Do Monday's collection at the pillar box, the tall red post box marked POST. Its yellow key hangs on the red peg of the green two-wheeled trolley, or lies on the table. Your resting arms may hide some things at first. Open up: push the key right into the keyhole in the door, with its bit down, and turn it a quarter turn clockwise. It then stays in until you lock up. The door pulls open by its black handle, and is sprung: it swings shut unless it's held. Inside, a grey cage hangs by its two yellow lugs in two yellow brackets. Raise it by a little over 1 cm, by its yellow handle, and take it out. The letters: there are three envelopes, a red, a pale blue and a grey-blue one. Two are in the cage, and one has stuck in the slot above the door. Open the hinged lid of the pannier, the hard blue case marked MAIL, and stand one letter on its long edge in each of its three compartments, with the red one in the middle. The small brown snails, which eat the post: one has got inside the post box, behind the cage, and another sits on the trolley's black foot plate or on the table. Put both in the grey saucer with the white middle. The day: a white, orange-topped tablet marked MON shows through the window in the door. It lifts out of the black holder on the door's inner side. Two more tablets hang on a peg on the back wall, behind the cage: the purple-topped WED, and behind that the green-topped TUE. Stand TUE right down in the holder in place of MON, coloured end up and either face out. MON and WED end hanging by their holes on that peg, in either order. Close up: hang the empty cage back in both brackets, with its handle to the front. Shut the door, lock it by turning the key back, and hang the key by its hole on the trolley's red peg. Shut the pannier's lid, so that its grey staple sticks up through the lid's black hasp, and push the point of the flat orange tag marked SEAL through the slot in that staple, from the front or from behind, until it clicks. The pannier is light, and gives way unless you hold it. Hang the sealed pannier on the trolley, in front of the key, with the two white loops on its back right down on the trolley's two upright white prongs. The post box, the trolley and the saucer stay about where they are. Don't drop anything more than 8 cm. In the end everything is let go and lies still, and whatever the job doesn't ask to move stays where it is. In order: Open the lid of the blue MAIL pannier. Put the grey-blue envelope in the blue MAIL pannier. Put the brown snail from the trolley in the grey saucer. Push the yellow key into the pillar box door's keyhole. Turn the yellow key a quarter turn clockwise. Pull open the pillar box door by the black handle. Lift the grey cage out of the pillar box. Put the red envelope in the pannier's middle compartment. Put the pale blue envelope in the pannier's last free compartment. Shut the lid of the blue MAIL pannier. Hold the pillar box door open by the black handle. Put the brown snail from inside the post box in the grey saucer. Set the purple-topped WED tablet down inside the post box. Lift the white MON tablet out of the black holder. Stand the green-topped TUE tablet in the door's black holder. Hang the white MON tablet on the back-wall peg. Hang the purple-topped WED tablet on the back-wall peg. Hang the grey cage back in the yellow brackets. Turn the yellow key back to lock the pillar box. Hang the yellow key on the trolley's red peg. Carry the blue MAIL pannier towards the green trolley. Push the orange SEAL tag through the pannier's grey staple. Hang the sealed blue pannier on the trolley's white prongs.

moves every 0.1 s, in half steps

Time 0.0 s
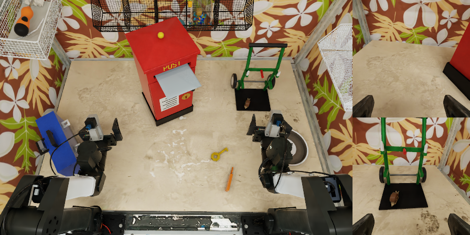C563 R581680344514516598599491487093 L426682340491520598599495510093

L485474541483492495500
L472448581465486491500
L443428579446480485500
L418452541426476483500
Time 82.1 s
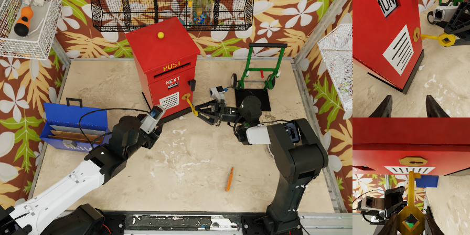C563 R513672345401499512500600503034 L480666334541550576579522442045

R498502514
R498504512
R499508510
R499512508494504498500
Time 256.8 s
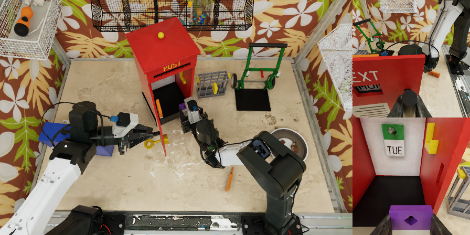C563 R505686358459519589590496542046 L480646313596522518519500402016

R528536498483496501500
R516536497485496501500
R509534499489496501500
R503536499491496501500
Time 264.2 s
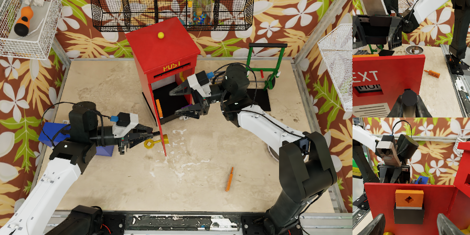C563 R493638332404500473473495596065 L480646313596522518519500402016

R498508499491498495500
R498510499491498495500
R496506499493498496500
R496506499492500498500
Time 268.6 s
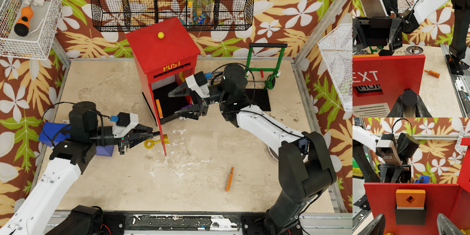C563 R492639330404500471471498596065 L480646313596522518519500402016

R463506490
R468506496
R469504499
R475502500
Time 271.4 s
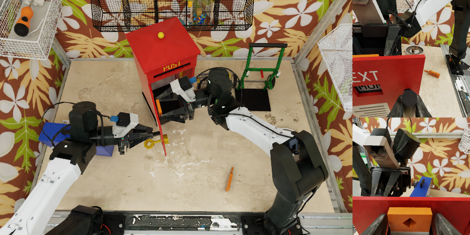C563 R483640328404501472472498596059 L480646313596522518519500402016

R501500498498500499495
R501500498498500499495
R501498498498500499495
R501498498498500499495
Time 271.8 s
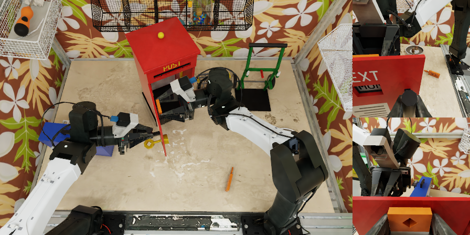C563 R483640328404501472472498596052 L480646313596522518519500402016

R501500498500500500495
R501498498500500500495
R501498498500500500495
R501498498500500500495
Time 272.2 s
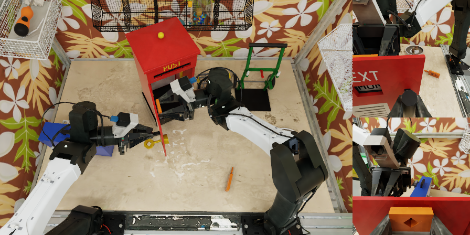C563 R483641328404501472472498596046 L480646313596522518519500402016

R501498498500500500495
R501498498500500500495
R503498499500500500495
R503498499500500500508
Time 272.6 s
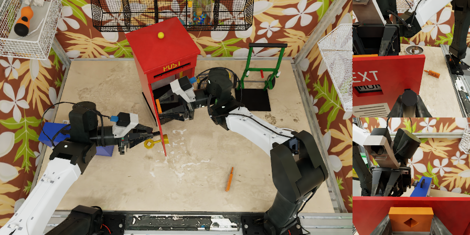C563 R483641328404501472472498596046 L480646313596522518519500402016

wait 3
R503492499
R503488497
R504482495501500503500
R506478494
R507472492503500503500
R507468492
R507462492
R507456492505500504500
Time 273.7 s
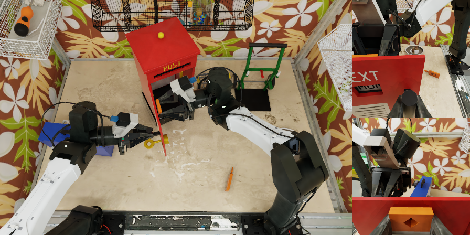C563 R483640328404501472472499596046 L480646313596522518519500402016

R507450492505500504500
R507452492507500504500
R507452492505500504500
R507454492505500504500
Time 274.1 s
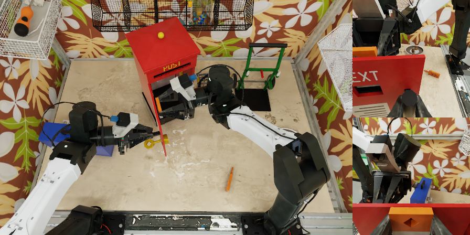C563 R483638328404501472472499596046 L480646313596522518519500402016

R507452492505500504500
R507456492505500504500
R507454492507500504500
R507454492507500504500
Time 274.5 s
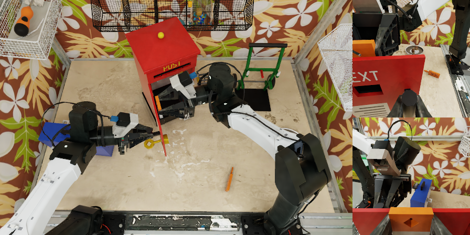C563 R483635328404501472472499596046 L480646313596522518519500402016

R507452492507500504500
R507454492507500504500
R507454490507500504500
R507452490507500504500
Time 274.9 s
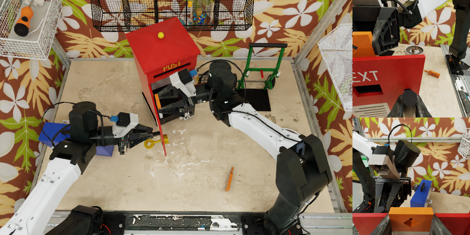C563 R483633328404501472472500596046 L480646313596522518519500402016

R507452490507500504500
R507454492507500504500
R507454490507500504500
R507454490507500504500
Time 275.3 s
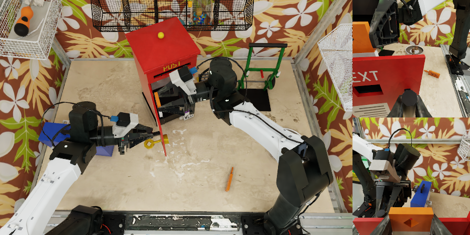C563 R483631328404501472472500596046 L480646313596522518519500402016

R507450490507500504500
R507454490507500504500
R506464494505500504500
R505476497
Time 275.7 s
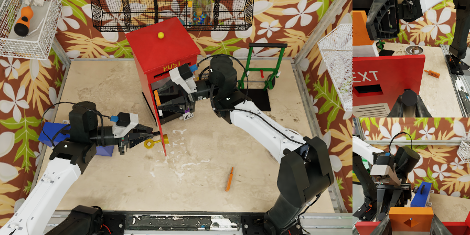C563 R483629328404501472472500596046 L480646313596522518519500402016

R502482501501500503500
R502482501
R502482501
R502484501
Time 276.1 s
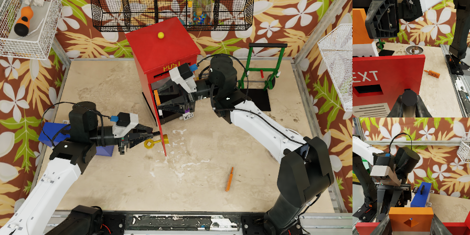C563 R483628328404501472472500596046 L480646313596522518519500402016

R502484501
R503488499
R503490499
R503492499
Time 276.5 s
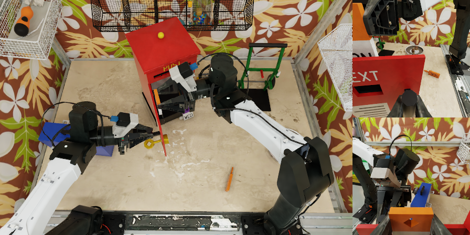C563 R482627328404501472472500596046 L480646313596522518519500402016

R503494499
R503494499
R503494499
R503494499
R503494499
R503494499
R503496499
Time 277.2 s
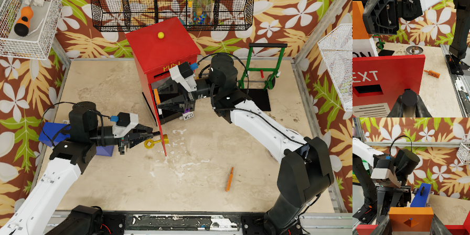C563 R482627328404500472472499596046 L480646313596522518519500402016

R503496499
R503496499
hold
R501496498
hold
R501496498
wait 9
R529498507500500500506 L499504496500500500506
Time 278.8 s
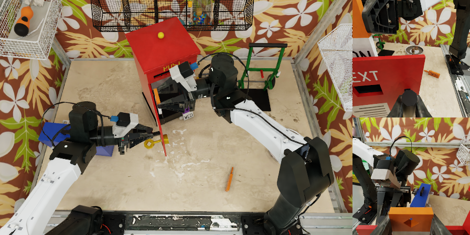C563 R483627328404500472472499596046 L480646313596522518519500402016

R558494516 L499504496
R569520526497516497500 L499504496
R567550532495530496500 L499504496
R541592530490548493500 L499504496
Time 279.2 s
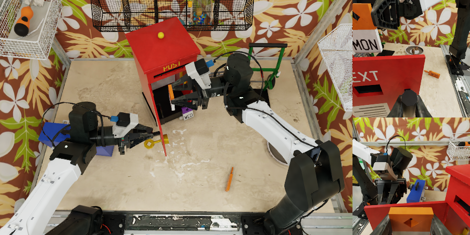C563 R493629333402501481481502598046 L480646313596521518519500402016

R520618542488562490500 L499504496
R505630550487574488500 L499504496
R499628556490580486500 L499502496
R496626553492584485500 L499504496
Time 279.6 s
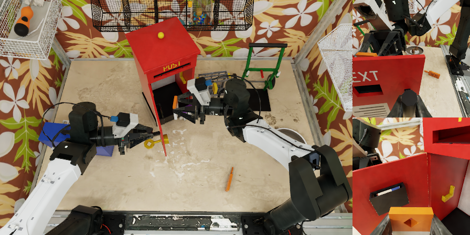C563 R494651337401510513514514598046 L480646313596521519519500402016

R498626554495586484500 L499502496
R504632552495590482500 L499502496
R509638551496592480500 L499502496
R512644554499594477500 L499504496
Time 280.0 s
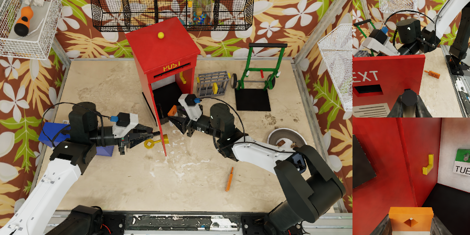C563 R491671340415522548551514585046 L480646313596521519519500402016

R518650556500594475500 L499504496
R522626562507596477500 L499504496
R524600569517596480500 L499504496
R524562562518572489500 L499504496
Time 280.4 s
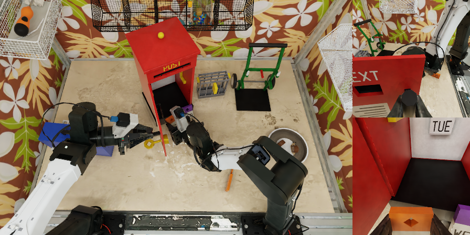C563 R490693346443533576581503559046 L480646313596521519519500402016

R522530555518550497500 L499504496
R522518543514530502500 L499502496
R512524535510518503500 L499502496
R507528523506510502500 L499502496
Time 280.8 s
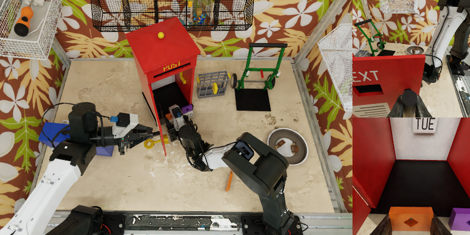C563 R490696352455529584588499548046 L480646313596521519520500402016

R510524514502508501500 L499502496
R512512508504506501500 L501502496
R510508507504506501500 L501502496
R511510506 L501502496
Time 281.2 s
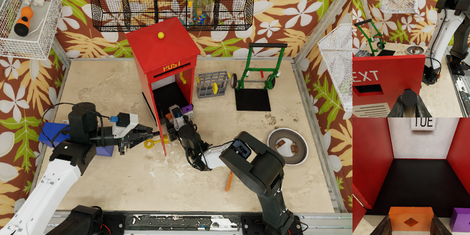C563 R490697352455528585588499547046 L480646313596521519520500402016

R511512506 L499502496
R509512505 L499502496
R509514505 L499502496
R509514505 L501502496
R509514505 L501502496
R510514503 L501502496
R510514503 L499502496
R510514503 L499502496
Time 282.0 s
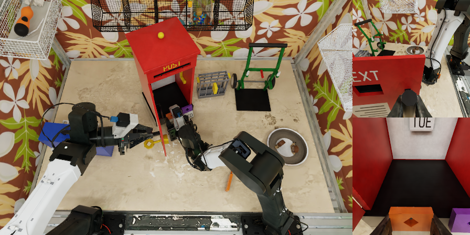C563 R490697353456528585589499546046 L480646313596521519520500402016

R508512502 L501502496
R508514502 L501502496
R508514502 L501502496
R508514502
R508514502 L499502497
R508514502 L499502497
R508514502 L499502496
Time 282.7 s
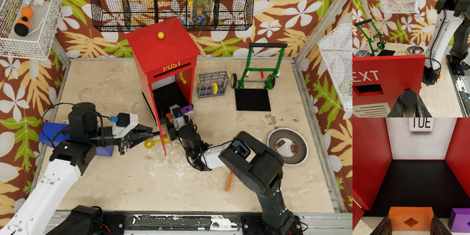C563 R490697353456527586589499546046 L480646313596521519520500402016

R508512502 L501502496
R506506500 L501502496
R506506500 L501502496
R506506500 L499502496
R506506500 L499502497
R504506499500500500515 L499502497498502499490
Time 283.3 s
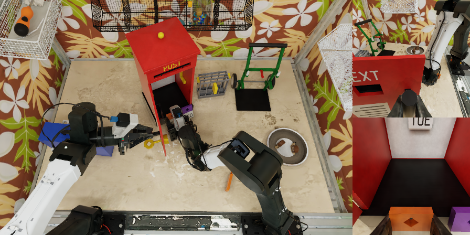C563 R491698353456527586589499546048 L480646313596521519520500402016

R504506499500500500515 L501502496
R506506500500502500510 L501502496
R506508500 L501502496
R508508501 L501502496
R506508500 L501502496
R508508501
R508508501 L501502498
R528488471
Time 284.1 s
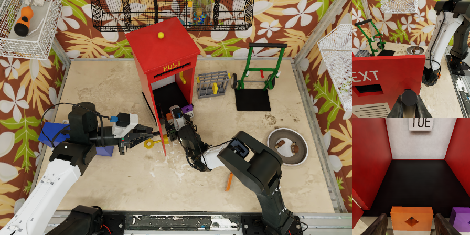C563 R491698353456526586589499545060 L480646313596521519520500402016

R552468443
R551416458513500506500
R531352495530498518500
R500320527545498525500
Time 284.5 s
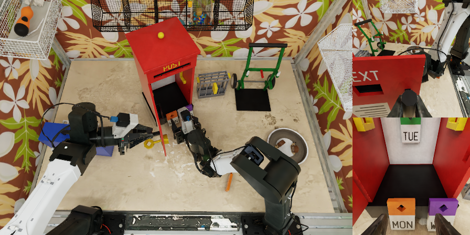C563 R498687349457520588590500544060 L480646313596521519520500402016

R491324535548498522500
R468374553534496513500
R453412569523496507500
R446450584512496502500
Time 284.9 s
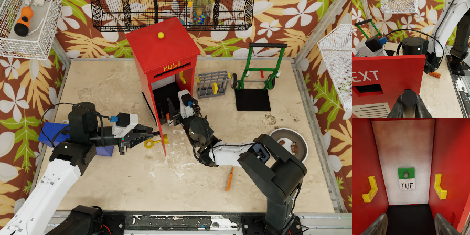C563 R494665360459497591591502541060 L480646313596521519520500402016

R441498586501494492500
R439526586494492486500
R437528585492492485500
R453524554492492487500
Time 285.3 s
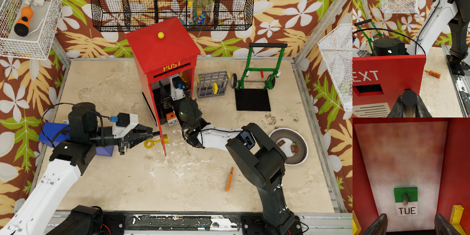C563 R486664376460495591591502541060 L480646313596521519520500402016

R470526522492492487500
R484528497492492487500
R487522494493492489500
R487518494495492490500
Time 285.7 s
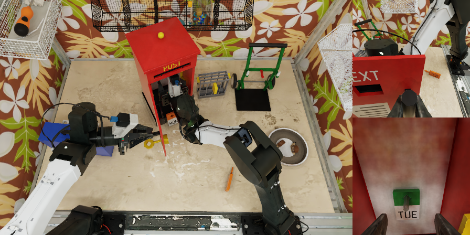C563 R485665377459497591591501541060 L480646313596521519520500402016

R487516494494494492500
R489516494494494492500
R489514494496494492500
R489514494496494492500
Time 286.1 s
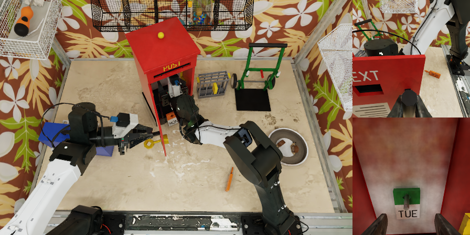C563 R485666377459497591591501541060 L480646313596521519520500402016

R489512494496494492500
R489512494496494492500
R489514494496494492500
R489514494496494492500
R489512494496494492500
R489512494496494492500
R489512494496494492500
R489512494496494492500
R489512494496494492500
R489510494496494492500
R491506495497496495500
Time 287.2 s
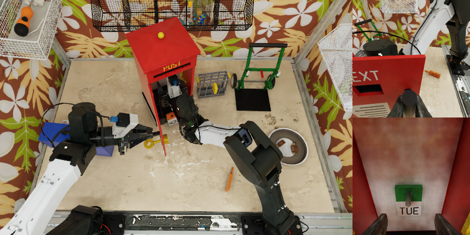C563 R484667377457500590590499543060 L480646313596521519520500402016

R495502496
R496496499
R498496499
R496496499
R497494497
R497494497
R489494513 L501500498
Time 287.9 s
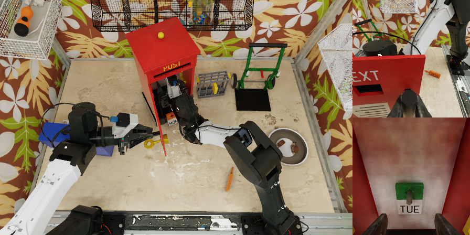C563 R484668377457501590590499543060 L480646313596521519520500402016

R483494528 L500500500
R478496537
R482506536
R488516532
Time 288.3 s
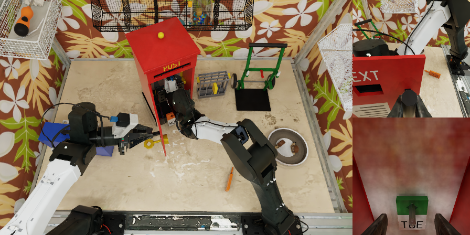C563 R481666382456499590590499544060 L480646313596521519520500402016

R491514520
R493510517
R493508515
R492504518
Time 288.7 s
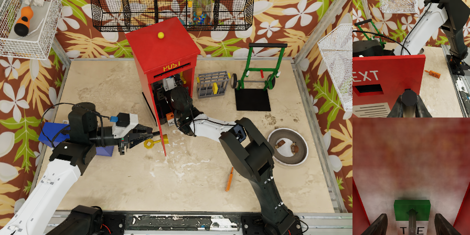C563 R479666385456500590590499544060 L480646313596521519520500402016

R491506520
R491508520
R495508515
R497510510
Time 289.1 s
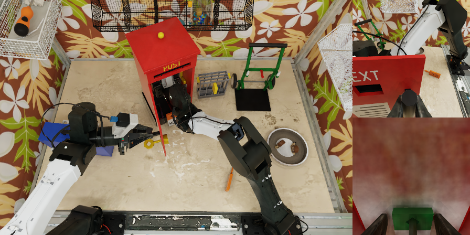C563 R478666387456500590590499544060 L480646313596521519520500402016

R500510506
R500506506
R501506504
R501504504
R501504504
R501504504
R501504504
R501504504
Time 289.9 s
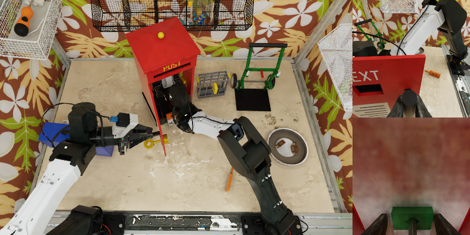C563 R478667387456501590590499544060 L480646313596522519520500402016

R499504504
hold
hold
hold
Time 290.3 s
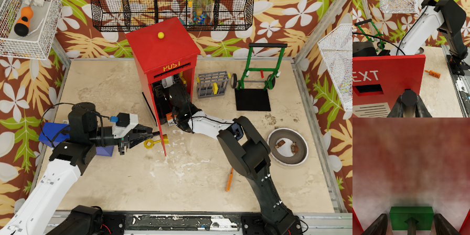C563 R478667388456501590590499544060 L480646313596522519520500402016

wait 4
R500500500500500500495
R500500500500500500495
R500500500500500500492
R500500500500500500492
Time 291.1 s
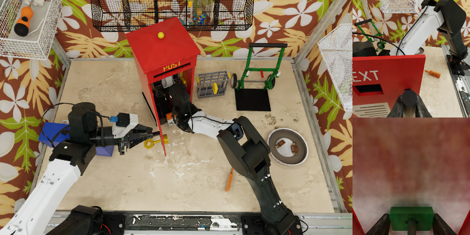C563 R478667388456501590590499544051 L480646313596522519520500402016

R500500500500500500492
R500500500500500500492
R500500500500500500492
R501500498500500500492
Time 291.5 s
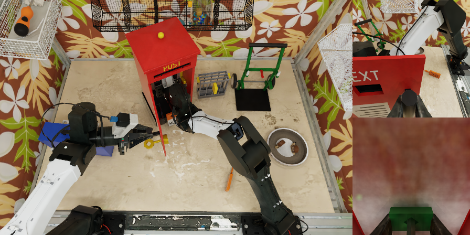C563 R478667388456501590590499544046 L480646313596522519520500402016

R499500497500500500495
R501500498500500500495
R501500498500500500506
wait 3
R501492498
R501484498
R501476498
R499468497
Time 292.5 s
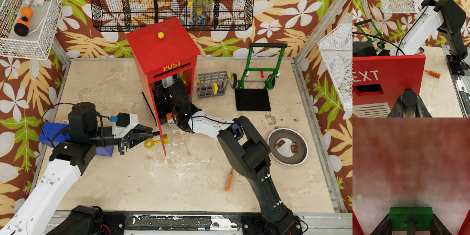C563 R478667388456501590590499544046 L480646313596522519520500402016

R499468497
R501468498
R507470485503500503500
R510472474
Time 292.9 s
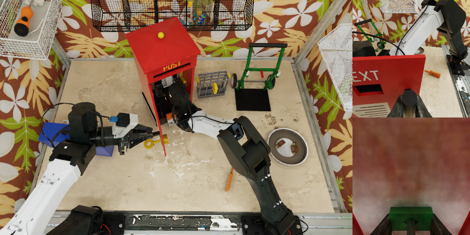C563 R478667388456502590590498544046 L480646313596522519520500402016

R514474462
R518476457505500504500
R518476455505500504500
R520476456507502504500
